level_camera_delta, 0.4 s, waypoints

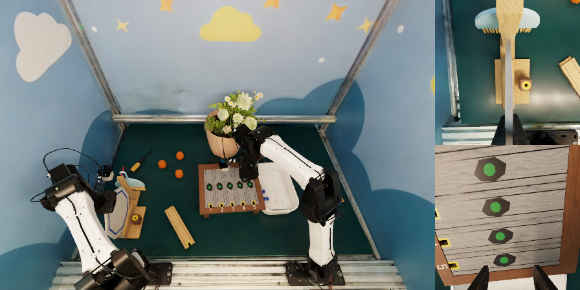R 124 744 458, -10 99 2, 3 -2 100, 48. L -361 696 308, 1 94 34, 100 -1 -1, 6. Camera 890, 1 77 64, 100 -2 0

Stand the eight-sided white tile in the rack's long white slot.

R500500500500500500501 L501518500500499501494
